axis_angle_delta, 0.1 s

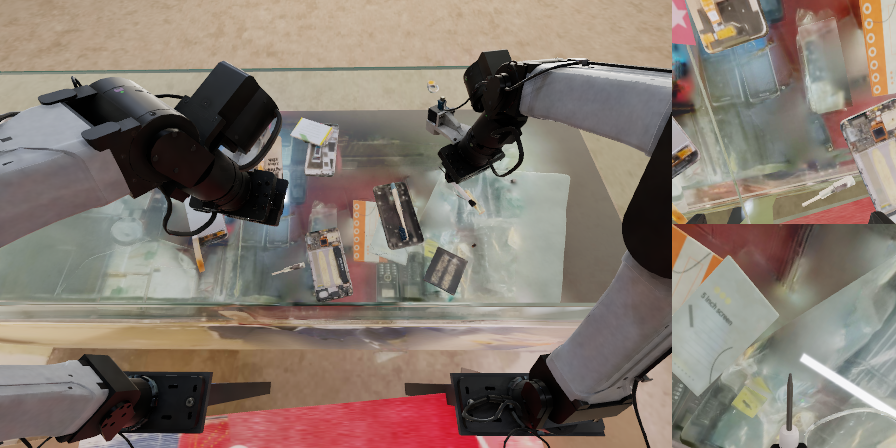R 396 -240 44, 13 9 -99, 47 -88 -2, 7. L 275 116 143, 30 -6 -95, -21 -98 0, 77. Camera 31 -18 559, 45 2 -89, 0 -100 -2

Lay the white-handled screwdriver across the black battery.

right position: 0.3 -0.1 1.5; rotation: 0.24 -0.97 0.00 1.7; gripper: 0.0
left position: 0.0 0.0 0.0; rotation: -0.54 -0.63 -0.55 0.1; gripper: 7.8
